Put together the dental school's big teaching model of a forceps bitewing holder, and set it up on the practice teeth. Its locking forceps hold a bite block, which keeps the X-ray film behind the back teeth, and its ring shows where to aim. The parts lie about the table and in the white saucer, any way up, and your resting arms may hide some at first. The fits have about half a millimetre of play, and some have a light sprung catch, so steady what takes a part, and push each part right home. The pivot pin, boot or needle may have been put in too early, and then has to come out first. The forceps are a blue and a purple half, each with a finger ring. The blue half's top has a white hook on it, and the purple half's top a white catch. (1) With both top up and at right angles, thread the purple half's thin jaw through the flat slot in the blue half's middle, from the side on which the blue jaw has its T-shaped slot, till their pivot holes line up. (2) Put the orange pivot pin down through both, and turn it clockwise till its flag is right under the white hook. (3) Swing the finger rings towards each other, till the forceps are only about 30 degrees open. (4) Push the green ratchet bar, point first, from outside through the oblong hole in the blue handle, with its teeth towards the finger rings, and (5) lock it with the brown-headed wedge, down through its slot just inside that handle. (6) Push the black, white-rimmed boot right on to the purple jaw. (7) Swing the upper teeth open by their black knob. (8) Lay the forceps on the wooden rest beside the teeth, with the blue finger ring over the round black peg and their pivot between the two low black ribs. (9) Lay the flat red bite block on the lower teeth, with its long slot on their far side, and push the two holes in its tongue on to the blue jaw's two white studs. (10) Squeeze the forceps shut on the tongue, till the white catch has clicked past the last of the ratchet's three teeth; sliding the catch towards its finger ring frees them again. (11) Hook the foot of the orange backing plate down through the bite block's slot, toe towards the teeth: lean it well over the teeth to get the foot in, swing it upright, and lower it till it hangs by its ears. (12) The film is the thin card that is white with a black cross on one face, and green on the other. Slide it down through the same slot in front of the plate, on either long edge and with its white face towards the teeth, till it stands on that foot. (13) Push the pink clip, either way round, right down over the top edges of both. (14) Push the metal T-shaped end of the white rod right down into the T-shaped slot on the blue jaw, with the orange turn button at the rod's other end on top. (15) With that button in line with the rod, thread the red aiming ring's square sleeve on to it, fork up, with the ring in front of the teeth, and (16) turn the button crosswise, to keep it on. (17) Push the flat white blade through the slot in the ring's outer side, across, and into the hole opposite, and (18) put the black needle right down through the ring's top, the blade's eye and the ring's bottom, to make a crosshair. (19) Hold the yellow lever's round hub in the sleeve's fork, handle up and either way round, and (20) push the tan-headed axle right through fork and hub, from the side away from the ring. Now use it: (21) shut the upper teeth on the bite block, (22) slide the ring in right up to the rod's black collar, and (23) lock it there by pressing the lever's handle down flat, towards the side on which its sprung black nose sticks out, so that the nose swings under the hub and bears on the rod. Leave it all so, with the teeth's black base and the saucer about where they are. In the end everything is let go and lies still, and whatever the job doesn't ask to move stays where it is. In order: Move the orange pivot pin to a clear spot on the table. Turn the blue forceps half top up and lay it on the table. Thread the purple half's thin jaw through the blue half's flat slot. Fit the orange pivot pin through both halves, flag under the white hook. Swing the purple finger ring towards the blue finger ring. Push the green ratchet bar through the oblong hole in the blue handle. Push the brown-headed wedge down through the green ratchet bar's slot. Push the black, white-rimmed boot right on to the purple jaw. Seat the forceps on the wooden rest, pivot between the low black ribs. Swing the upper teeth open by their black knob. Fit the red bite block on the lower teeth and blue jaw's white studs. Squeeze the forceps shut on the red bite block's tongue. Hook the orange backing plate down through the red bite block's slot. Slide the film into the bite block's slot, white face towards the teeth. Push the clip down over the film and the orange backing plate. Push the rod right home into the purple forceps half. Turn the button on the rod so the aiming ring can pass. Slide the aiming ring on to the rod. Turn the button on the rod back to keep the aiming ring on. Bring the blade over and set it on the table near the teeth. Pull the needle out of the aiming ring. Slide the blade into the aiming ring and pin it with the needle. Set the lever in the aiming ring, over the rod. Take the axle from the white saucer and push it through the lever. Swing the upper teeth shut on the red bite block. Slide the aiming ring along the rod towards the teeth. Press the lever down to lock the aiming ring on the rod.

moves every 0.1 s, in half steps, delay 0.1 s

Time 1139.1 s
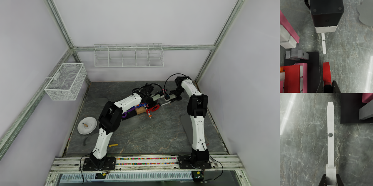C551 R570706397472595485459503591013 L530686379561576523530505405012

L495456492
L498452496501500498490
L501444498502500497490
L500454500
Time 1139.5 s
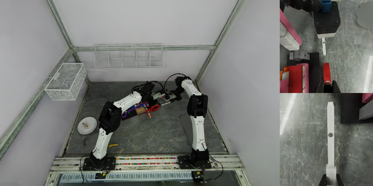C551 R570706397472595485459503591013 L530682379561576523530505405012

L499466497
L498478496
L498480496
L498480496
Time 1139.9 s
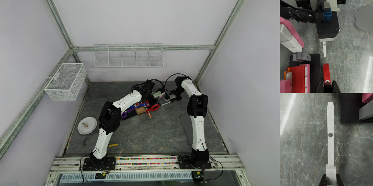C551 R570706397472595485459503591013 L530680379561576523530505405012

L498480496
L498480496
L498480496
L498480496
L499482497
L500486500
L500494500
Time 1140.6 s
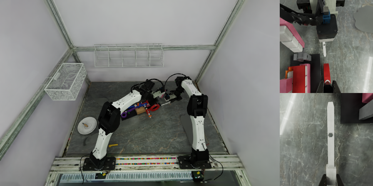C551 R570706397472595485459503591013 L530677379562575524530505405012

hold
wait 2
L496494495496500502490
L490484489491500506490
L494470491492500505490
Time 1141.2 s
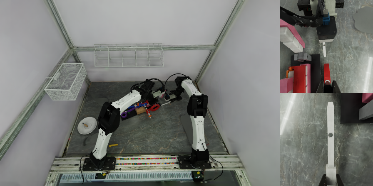C551 R570706397472595485459503591013 L530677379561575523530505405012

L498464496496500502490
L499468497
L498470499498500503490
L504464505502500501490
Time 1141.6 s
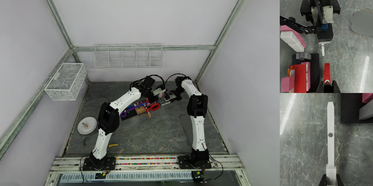C551 R570706397472595485459503591013 L529669378561576522531502405012

L509456513506502499490
L491474506506502499490
L472490499506502499490
L451512488
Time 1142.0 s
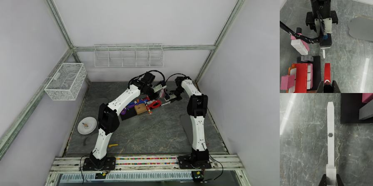C551 R570706397472595485459503591013 L528663377562576522530502405012

L441498484506502499490
L447474494513502494490
L470462507517502492490
L481470507517504492490
